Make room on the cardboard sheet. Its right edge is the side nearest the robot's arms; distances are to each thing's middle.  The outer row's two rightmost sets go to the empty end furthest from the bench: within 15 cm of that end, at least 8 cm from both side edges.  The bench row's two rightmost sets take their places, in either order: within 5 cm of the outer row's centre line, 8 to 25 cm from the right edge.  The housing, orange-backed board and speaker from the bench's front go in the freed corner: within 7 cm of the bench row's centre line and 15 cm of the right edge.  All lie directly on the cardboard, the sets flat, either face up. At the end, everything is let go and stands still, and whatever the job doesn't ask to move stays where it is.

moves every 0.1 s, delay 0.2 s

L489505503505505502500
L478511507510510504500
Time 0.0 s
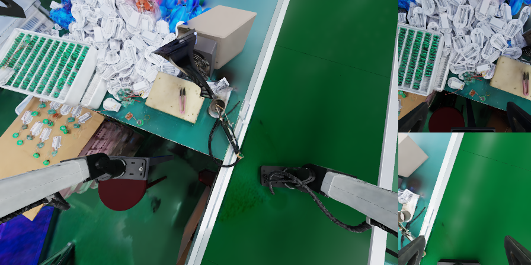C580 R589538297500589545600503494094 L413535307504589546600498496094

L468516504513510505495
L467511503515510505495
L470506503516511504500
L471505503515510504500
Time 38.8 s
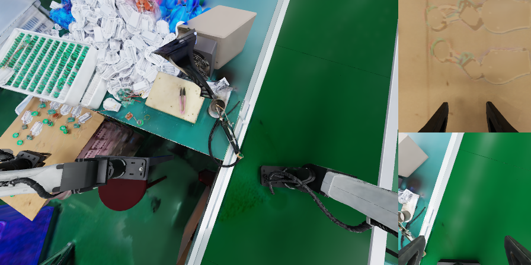C580 R589538297500589545600503494094 L309635242467592523551497586045

L505476533508531513505
L507477534508531512505
L510479534509532510500
L513482534509532508500
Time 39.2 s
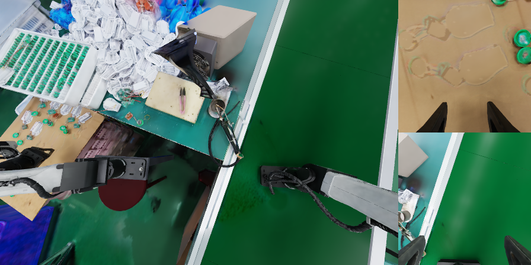C580 R589538297500589545600503494094 L311633248469588536572497569049

L515483534509532507500
L514485534510532506500
L517490534510532504500
L522494534510531501500
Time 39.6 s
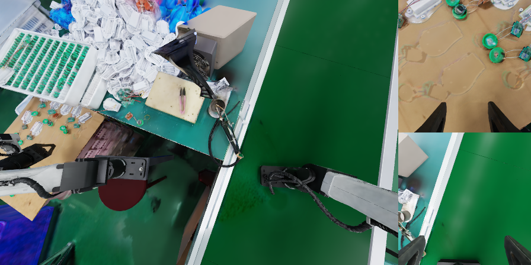C580 R589538297500589545600503494094 L313631255475584548589500546050

L527497534510531499500
L529496535510531498500
L529495535510531498500
L530494535510531498500
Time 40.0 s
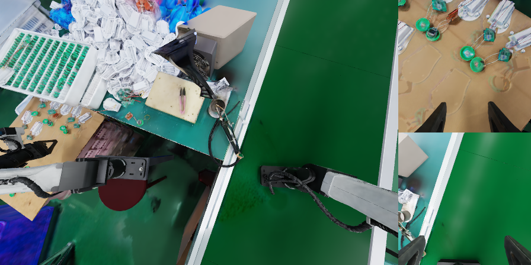C580 R589538297500589545600503494094 L315631262488581558598502519050

L532495536510530496500
L534495536510530495500
L535495535510528494500
L535494532509525493500
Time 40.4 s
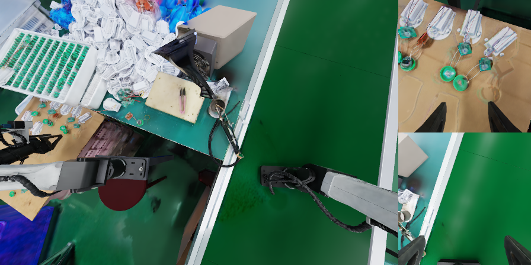C580 R589538297500589545600503494094 L319631271504578562599503489050

L533493527508521493500
L529492522507516493500
L526492519506513492500
L523492516506510492500
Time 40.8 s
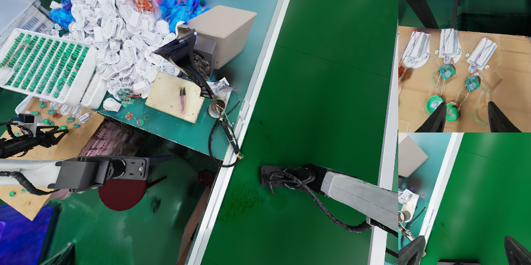C580 R589538297500589545600503494094 L324633279521576562594503465050

L522492515505508492500
L523492514505507492500
L522492515504507492500
L520492515504507493500
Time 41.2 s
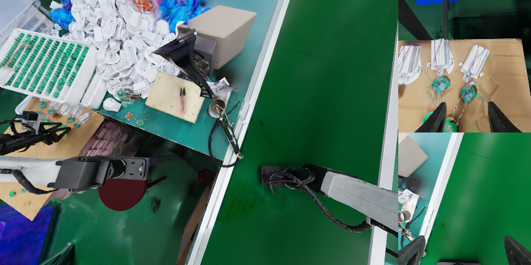C580 R589538297500589545600503494094 L327633282528574561589503455050

L518492513504505493500
L517492509504503492500
L516492506503501492500
L515492505503500492500
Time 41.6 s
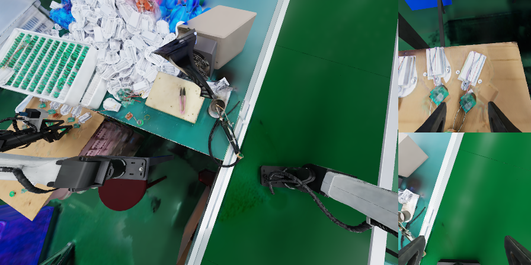C580 R589538297500589545600503494094 L328633285532574560586503450050

L515492506503500493500
L515492506503500493500
L513493505503500494500
L511494504502500495500
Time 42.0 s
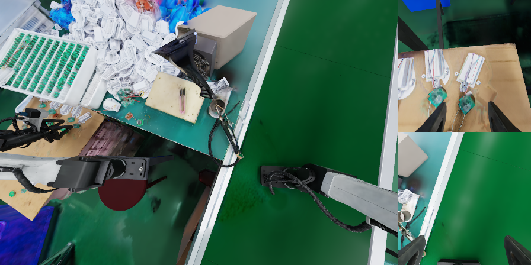C580 R589538297500589545600503494094 L329633285533573560586502449050

L508496502501500497500
L505498500
L502499500
L499498500
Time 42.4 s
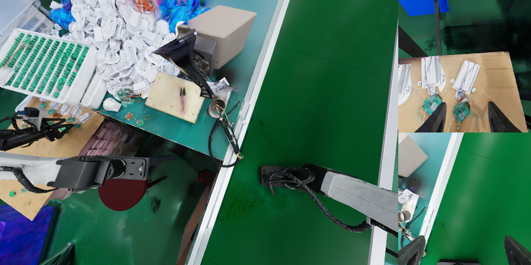C580 R589538297500589545600503494094 L332632287537570561586499449050

L497498500
L498498500
L497498500
L497498500
L497498500
L497498500
L497498500
L497498500
L499503505
L500508511500502501500
L502515516
L503519517
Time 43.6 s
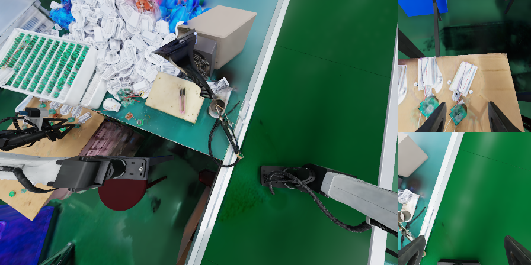C580 R589538297500589545600503494094 L333632287538569561586498449050

L502523515500501501500
L502525511
L502524506
L503525504500498497500
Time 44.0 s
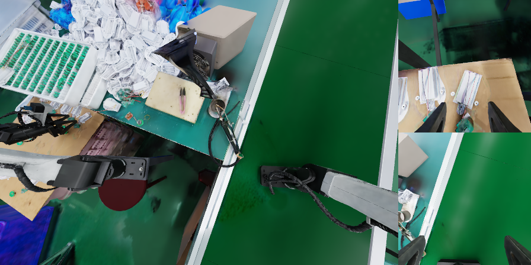C580 R589538297500589545600503494094 L334633292538570560584502445050

L504524504500498497500
L504524505500498497500
L505524506500499497500
L506524506500499497500
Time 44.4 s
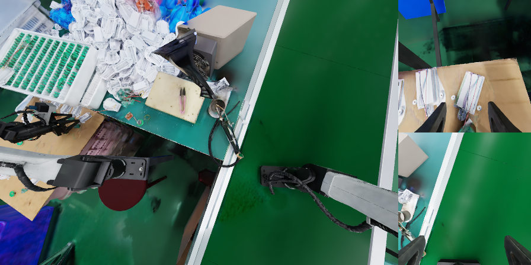C580 R589538297500589545600503494094 L334635294538571560583502445050

L506523505500499497500
L504520503500498497500
L503518502500498497500
L503517501499498497500
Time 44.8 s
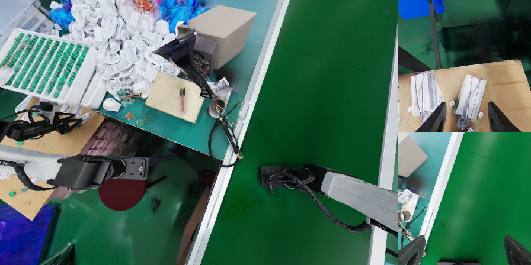C580 R589538297500589545600503494094 L335638295539570559583502444050

L504517500499498497500
L504517500499498497500
L504517500499498497500
L504515500500499497500
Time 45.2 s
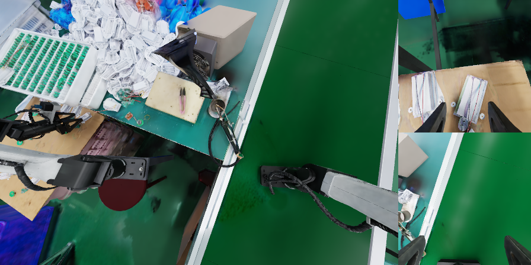C580 R589538297500589545600503494094 L335638296538570560583502445050

L502509500
L499502501
L496498501
L496497501
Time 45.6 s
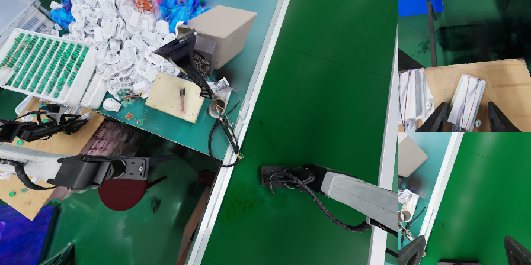C580 R589538297500589545600503494094 L337643295540570559584498445050

L496497501
L496497501
L497497500
L499498500
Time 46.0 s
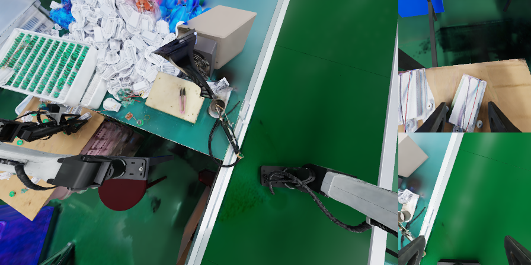C580 R589538297500589545600503494094 L336642295540569560584499446050

hold
hold
L501499499499500500460
L501499499499500500460
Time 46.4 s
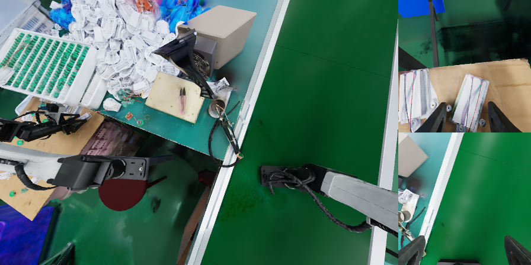C580 R589538297500589545600503494094 L336642296539569560584499446050

L501499499499500500469
L501499499499500500475
L501499499499500500475
L501499499499500500474
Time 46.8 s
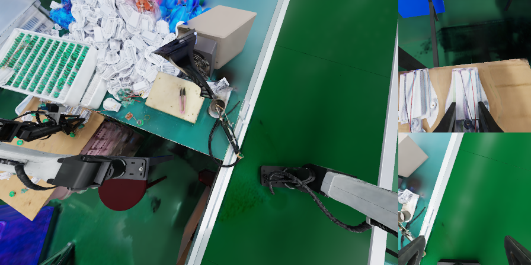C580 R589538297500589545600503494094 L336642296540569560584499446026

L499490496
L496481492
L493468486
L489455482
L487459484
L488468488500500503490
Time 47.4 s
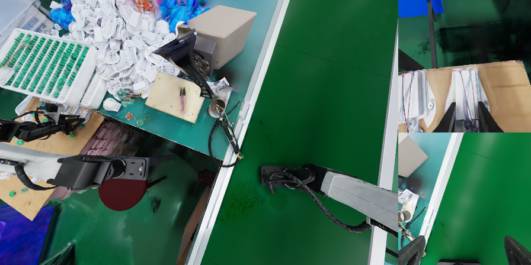C580 R589538297500589545600503494094 L337640295541569560584497446026

L493480493
L498488495
L498489496
L498490496
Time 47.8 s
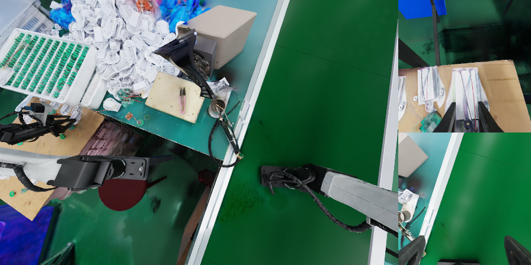C580 R589538297500589545600503494094 L334634292540569561585498447026

L497490497
L495491498
L495494498
L496498498
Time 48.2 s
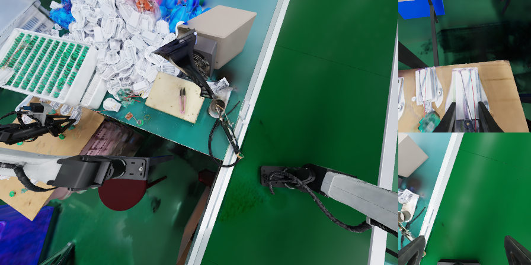C580 R589538297500589545600503494094 L334632292541569560584498446026

L498500499
hold
hold
hold
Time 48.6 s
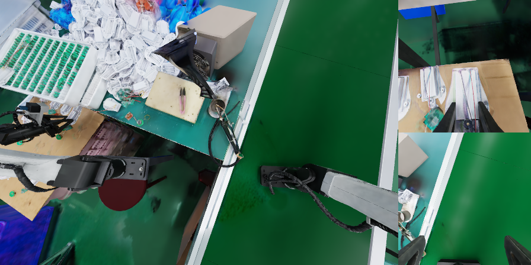C580 R589538297500589545600503494094 L333631291540570560584499446026

L486499494500493500490
L473497488500486499490
L470497486500484499490
L465499483500482498490
L463501484501481498490
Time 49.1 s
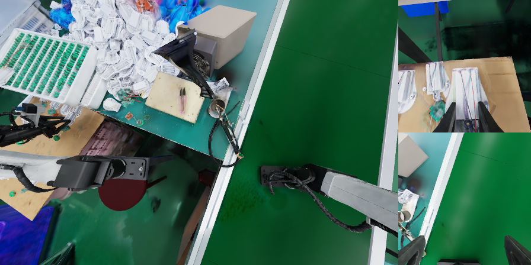C580 R589538297500589545600503494094 L329630289536570561587499450026

L462502487501481499490
L463508486502480498490
L463512485503479497490
L463514486503480497490
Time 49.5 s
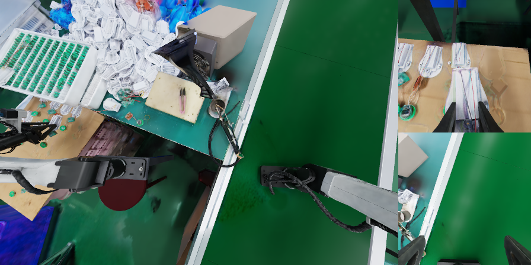C580 R589538297500589545600503494094 L317626282523572565594500467026

L461518485504480497490
L462522484504480497490
L467525486504481496490
L468530487504482497490
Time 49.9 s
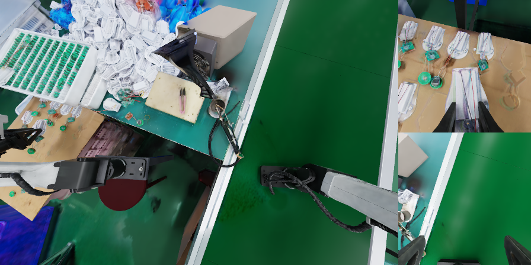C580 R589538297500589545600503494094 L304623275509573568599502485026

L469534489504484497490
L471537491505486498490
L477536493504488498490
L486537496504491498490
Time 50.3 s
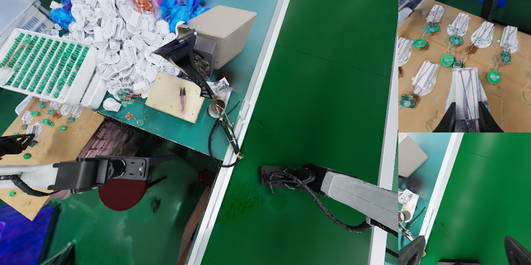C580 R589538297500589545600503494094 L294626269498573569600501502026

L490536500504494499490
L492536502504496500490
L494535503504497500490
L495534502504498500490
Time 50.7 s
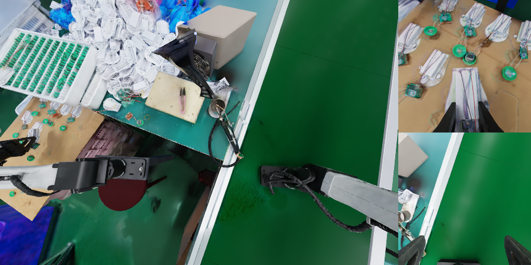C580 R589538297500589545600503494094 L290630266494572569600500509026

L495532502504498500490
L495531502504498500490
L497531502504498500490
L498530502504498500490
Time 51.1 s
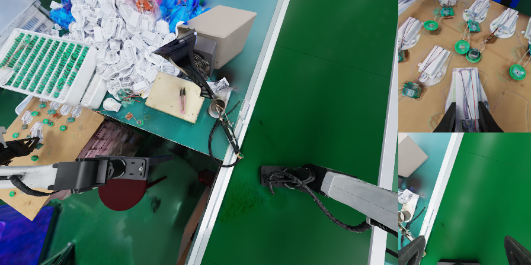C580 R589538297500589545600503494094 L289634266493572569599500510026

L499527502504499500490
L499525503504499500490
L499524503504499500490
L500524503504499499490
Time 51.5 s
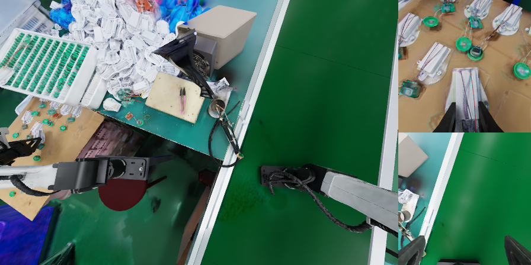C580 R589538297500589545600503494094 L288636266492572569599500511026

L500524503504499499490
L502522503503499499490
L502514502
L499504502
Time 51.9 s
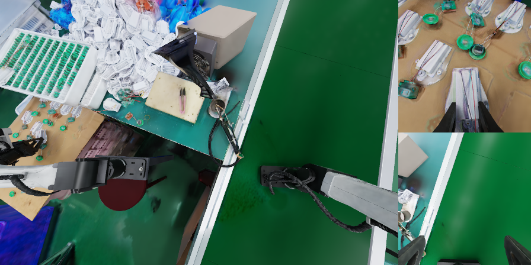C580 R589538297500589545600503494094 L288639266493571570599500511026

hold
L502502501
L504502500
L504502500
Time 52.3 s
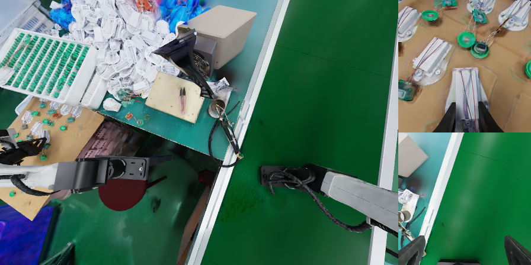C580 R589538297500589545600503494094 L288641267491570571599501512026

L503502500
hold
hold
hold
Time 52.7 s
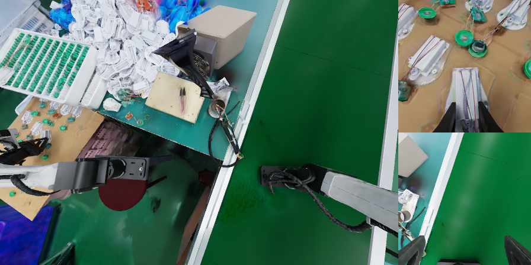C580 R589538297500589545600503494094 L288642267492570571599499512026

L500499500500500500517
L500499500500500500517
L500499500500500500515
hold
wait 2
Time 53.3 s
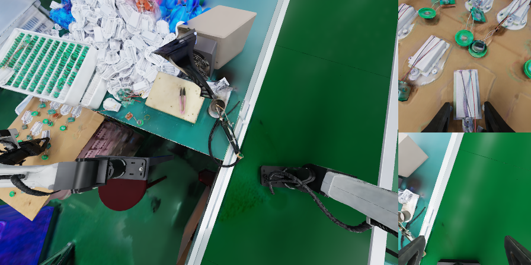C580 R589538297500589545600503494094 L288642267492570571599499512041

L495476500500500503500
L489452500500500506500
L486429502501500510500
L482428502501500511500
L480416504503500514500
L497436510506501511500
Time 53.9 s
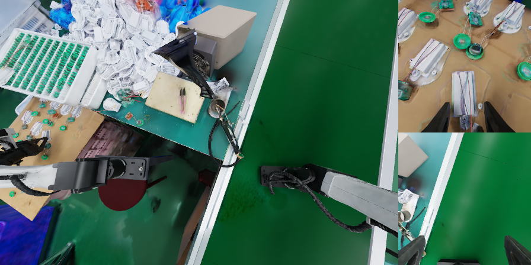C580 R589538297500589545600503494094 L289637267491570571599500512041

L516457515508501506500
L526480517508502503507
L525493518507503503507
L521496517507504504500
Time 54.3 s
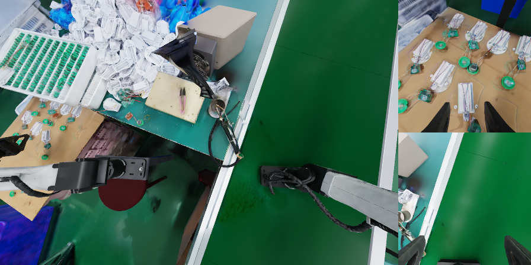C580 R589538297500589545600503494094 L292623268488566574599504512043

L518494521506505505500
L516491523506506506500
L515489525506507506500
L516490525506508506500
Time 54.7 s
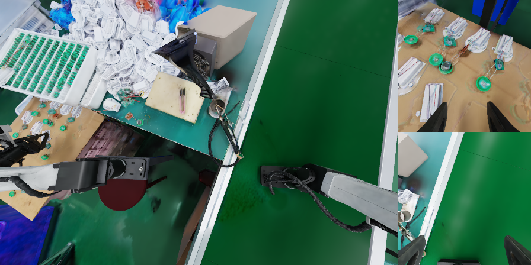C580 R589538297500589545600503494094 L304631271495562578599495511048

L517487529506512506506
L516485531507516508506
L513484530507516508500
L513487527506516505500
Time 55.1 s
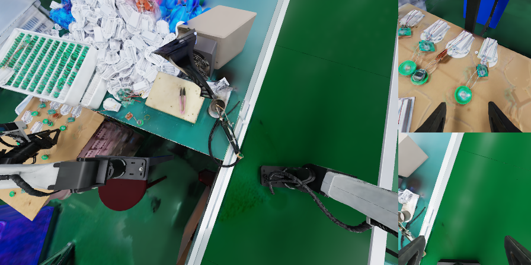C580 R589538297500589545600503494094 L312634278501559581600493504052

L511490523505515504500
L511495520504514502500
L515501516503511499500
L516503513502510497500
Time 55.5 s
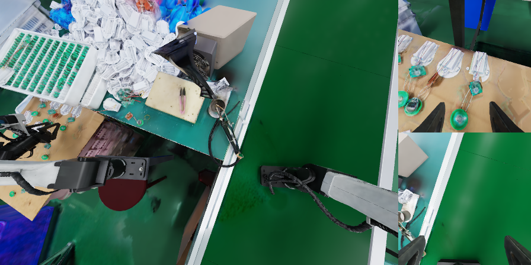C580 R589538297500589545600503494094 L313630285509555583599500489053

L515502512502509497500
L512501512502509498500
L512500513502509498500
L513501513502509498500
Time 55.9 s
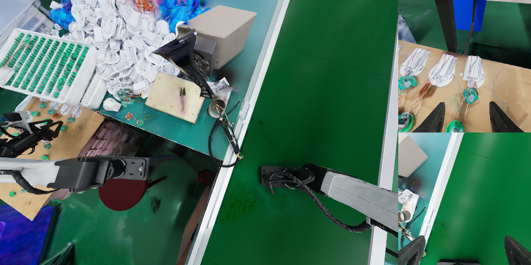C580 R589538297500589545600503494094 L316631288516554583598500481053

L512501511501508498500
L511500508501506497500
L509500506501504497500
L507500505501503498500
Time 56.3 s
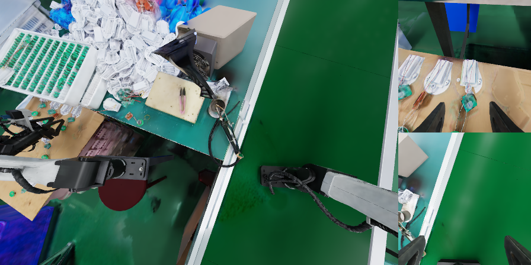C580 R589538297500589545600503494094 L317631291521553582597501475053

L507500505501503498500
L506500505501502498500
L505501504
L504500503
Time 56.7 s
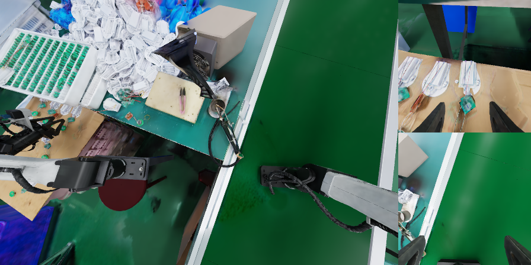C580 R589538297500589545600503494094 L318631291522553582596501473053

L502500501
hold
hold
hold
